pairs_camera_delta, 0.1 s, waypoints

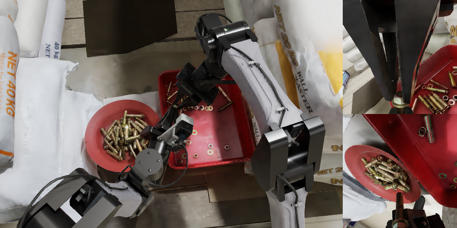R 20 -29 767, -53 50 69, 75 65 11, 13. L 3 -6 783, 29 -86 41, 83 44 33, 9. Camera 934, -2 -44 -90

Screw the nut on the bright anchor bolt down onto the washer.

R: position x=+1 y=-1 z=+2 rotation rx=-18.2 ry=+17.1 rz=+23.8 grip=-13 | L: position x=-1 y=+0 z=+1 rotation rx=-0.2 ry=-0.4 rz=-0.4 grip=-9
